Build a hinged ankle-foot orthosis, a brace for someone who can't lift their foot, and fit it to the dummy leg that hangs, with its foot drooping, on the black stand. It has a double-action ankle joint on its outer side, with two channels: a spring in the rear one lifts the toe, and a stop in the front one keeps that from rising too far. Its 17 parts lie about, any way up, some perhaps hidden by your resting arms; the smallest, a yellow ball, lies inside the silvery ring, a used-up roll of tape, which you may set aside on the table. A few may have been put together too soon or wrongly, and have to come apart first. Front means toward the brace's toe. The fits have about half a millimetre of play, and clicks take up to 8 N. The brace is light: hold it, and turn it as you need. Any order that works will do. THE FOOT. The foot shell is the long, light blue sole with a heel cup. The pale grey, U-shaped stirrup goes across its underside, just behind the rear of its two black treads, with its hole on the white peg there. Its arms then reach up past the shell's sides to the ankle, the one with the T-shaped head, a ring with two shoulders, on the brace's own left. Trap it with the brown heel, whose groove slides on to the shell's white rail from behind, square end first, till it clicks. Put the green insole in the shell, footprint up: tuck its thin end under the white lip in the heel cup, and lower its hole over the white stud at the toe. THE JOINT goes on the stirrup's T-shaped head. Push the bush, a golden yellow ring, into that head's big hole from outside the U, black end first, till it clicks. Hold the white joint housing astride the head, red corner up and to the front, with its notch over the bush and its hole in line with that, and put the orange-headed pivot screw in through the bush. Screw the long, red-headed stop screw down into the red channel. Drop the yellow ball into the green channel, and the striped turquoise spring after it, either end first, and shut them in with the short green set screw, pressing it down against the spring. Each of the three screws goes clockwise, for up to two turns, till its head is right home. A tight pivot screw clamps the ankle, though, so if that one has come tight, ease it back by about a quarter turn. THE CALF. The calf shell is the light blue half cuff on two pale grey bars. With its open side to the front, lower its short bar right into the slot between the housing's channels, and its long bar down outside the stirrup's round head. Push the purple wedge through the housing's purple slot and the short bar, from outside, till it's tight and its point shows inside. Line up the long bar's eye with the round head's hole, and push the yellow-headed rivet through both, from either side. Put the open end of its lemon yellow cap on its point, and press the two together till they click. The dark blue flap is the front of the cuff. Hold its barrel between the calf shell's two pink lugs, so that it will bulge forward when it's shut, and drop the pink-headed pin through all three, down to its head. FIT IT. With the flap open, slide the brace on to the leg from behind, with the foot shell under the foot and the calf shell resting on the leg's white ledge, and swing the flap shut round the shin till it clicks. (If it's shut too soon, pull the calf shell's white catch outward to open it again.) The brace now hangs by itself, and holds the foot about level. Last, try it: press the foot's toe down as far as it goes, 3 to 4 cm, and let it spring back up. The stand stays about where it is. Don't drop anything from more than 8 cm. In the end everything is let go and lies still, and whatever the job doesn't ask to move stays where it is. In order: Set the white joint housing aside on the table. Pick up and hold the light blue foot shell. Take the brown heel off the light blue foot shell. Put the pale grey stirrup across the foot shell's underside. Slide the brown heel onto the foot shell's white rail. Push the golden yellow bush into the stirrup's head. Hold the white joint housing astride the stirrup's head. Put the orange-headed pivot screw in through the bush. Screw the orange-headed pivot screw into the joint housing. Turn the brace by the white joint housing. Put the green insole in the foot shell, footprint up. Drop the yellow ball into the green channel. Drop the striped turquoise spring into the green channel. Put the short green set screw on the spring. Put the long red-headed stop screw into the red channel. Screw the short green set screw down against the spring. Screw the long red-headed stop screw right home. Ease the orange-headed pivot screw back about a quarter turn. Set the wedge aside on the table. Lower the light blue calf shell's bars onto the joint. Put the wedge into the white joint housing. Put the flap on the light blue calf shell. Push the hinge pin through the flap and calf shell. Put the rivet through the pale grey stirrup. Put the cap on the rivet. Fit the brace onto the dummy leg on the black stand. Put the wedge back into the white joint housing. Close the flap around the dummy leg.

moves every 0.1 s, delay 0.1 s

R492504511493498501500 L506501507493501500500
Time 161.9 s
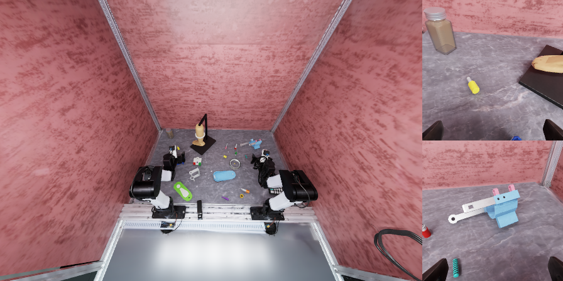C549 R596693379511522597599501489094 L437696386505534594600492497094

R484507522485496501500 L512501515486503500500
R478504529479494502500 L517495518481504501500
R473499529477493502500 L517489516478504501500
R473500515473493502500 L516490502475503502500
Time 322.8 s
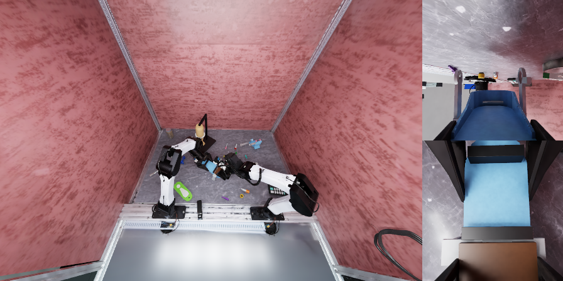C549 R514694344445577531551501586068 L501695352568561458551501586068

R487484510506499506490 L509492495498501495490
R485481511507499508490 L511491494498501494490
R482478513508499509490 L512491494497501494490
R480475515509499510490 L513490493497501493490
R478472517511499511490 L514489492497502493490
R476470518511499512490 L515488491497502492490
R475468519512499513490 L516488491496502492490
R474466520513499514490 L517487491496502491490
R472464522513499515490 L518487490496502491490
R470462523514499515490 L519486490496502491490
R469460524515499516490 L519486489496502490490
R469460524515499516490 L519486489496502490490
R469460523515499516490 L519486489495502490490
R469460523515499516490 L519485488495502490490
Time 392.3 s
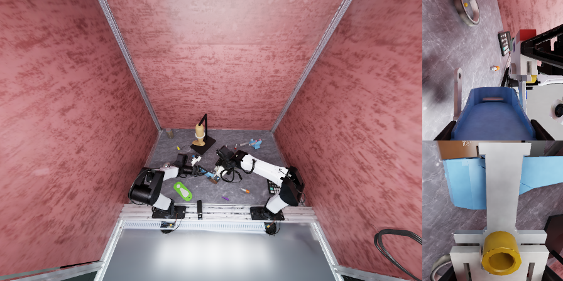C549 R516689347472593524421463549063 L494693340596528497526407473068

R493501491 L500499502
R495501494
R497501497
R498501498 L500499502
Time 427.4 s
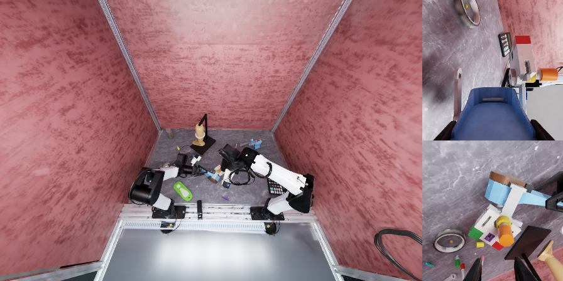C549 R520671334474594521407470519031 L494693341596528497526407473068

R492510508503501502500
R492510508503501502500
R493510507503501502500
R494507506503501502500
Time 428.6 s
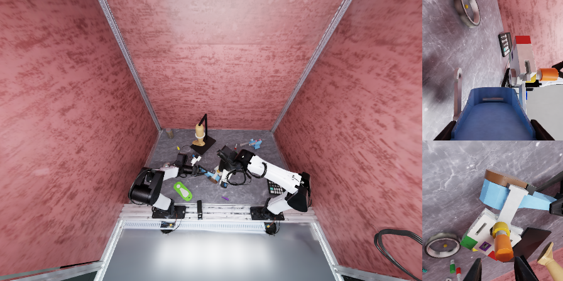C549 R517675337473593523407468519031 L494693341596528497526407473068

R499497501
R500497500
R501498499
R501498499
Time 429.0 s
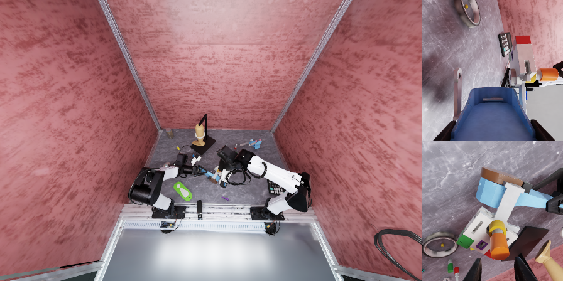C549 R517675337472593524407467518031 L494693341596528497526407473068

R501498499
R501498499
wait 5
R498506499
R496510499
R494514499501499500500
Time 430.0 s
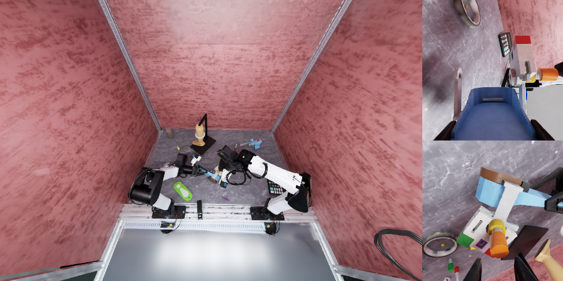C549 R517675337472593524407467519031 L494693341596528497526407473068

R493512500
R492510501
R491508502
R492510503
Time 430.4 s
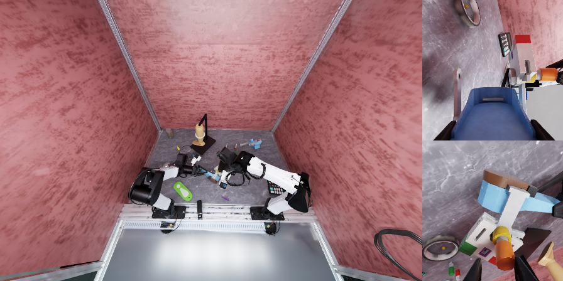C549 R517678337472593524408467519031 L494693341596528498527407473068

R493512502
R493511501
R494509501 L500498499
R494508501500499500469 L500497499
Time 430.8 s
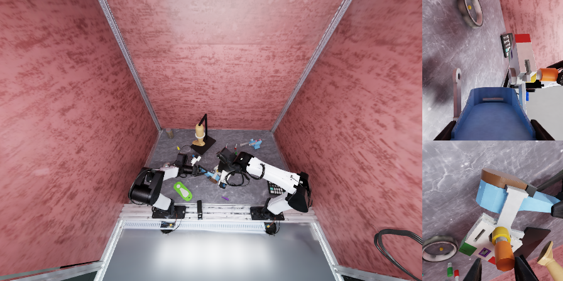C549 R516679338472593525408466519031 L493693341596530498528408473068

R494508500500499500469 L501497498
R496509499499499499488 L501497498
R496508499 L501497499
R495506500 L500498500
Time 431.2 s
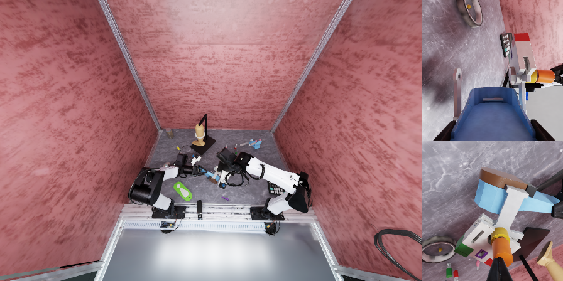C549 R516679338471592525408466519000 L493693341596529498528408474068

R496506500 L500498500
R496506500 L501498499
R497505500 L501497500
R498504499 L501496500
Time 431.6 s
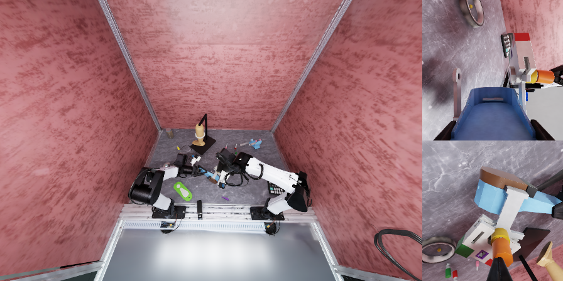C549 R515680338472592526408467518000 L493694341595530499529408475068

R498503499 L501496499
R498504499 L501496499502502499490
R498505500 L501496499
R498505500 L501496499
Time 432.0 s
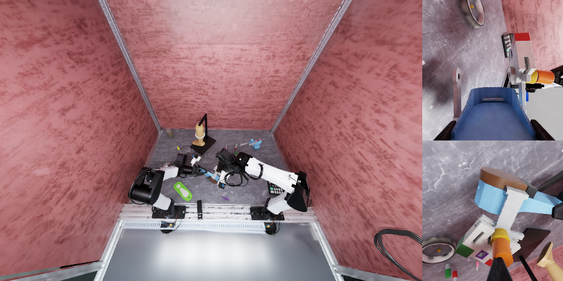C549 R515680338472592526407467518000 L493694341595530498529408475068

R498504501 L502495500
R499504500 L502495501
R499504500 L502495501
R499504501 L502495501
R499504501 L502495501
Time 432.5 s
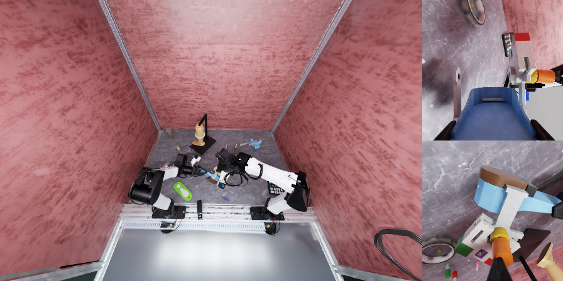C549 R515681338472592526407467518000 L493694341595530498529408474068

R499504500 L502495501
R499504500 L502495501
R499504501 L501495500
R499504500 L501496500
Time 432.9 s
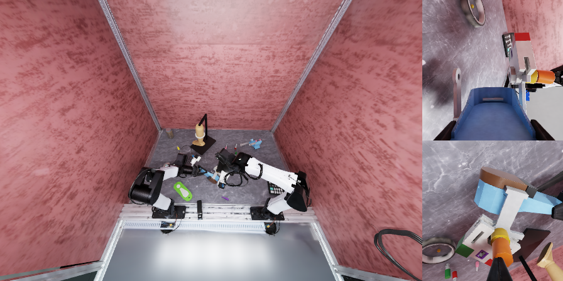C549 R515681338472592526407467518000 L493694341595531498529408474068

R499504500 L501496499
R499504500 L501496499
R499504500 L501496499
R499504500 L501496499
R499504500 L501496498
R499504500 L501497498
R499504500 L501497498
R501498498 L501497498
R503491495 L501497498
R505484493500500500534 L501497498
R507477491500500500534 L501497498
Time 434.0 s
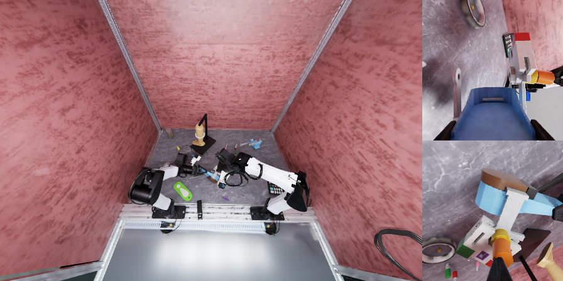C549 R516680337472593525407467518011 L493693342595531499529408473068

R506477493500500501523 L501498497
R507480497 L499502496
R509485498 L497505497496499501490
R509487498 L497507497496498501490
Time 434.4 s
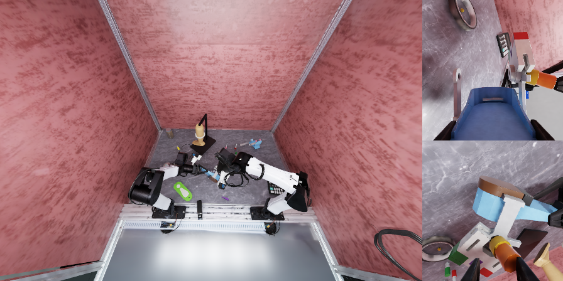C549 R515678336472593525407467517034 L494691342596527497525408469068

R508487498 L497507497496498502490
R508487498 L497507497496498502490
R507488499 L497508497496498502490
R504490500 L497509498496498502490
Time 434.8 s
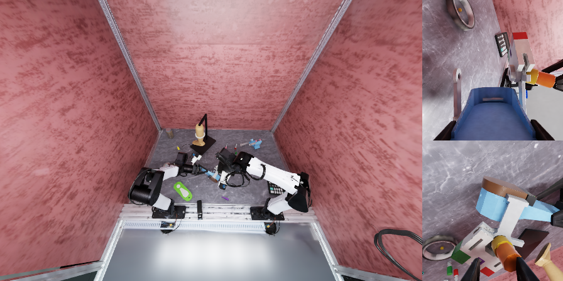C549 R516677335473593524407468518034 L494690341597526496523408469068

R501493501 L497510499496498503490
R499495502 L498509502497497503490
R499497503 L498508502498498503490
R499499502 L498507503498498503490
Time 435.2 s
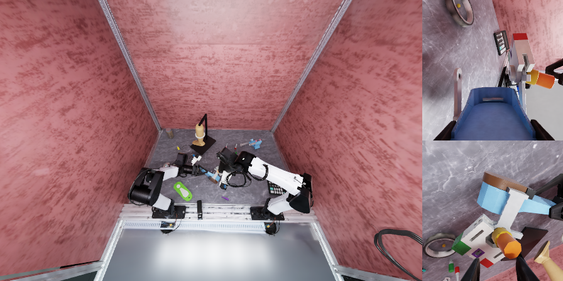C549 R517675335472593524407467518034 L494691340597526495523407471068

R499499502 L498506503499498503490
R498499501 L499506503499498503490
R498499501 L499506504500498503490
R498499501 L499505504500498503490
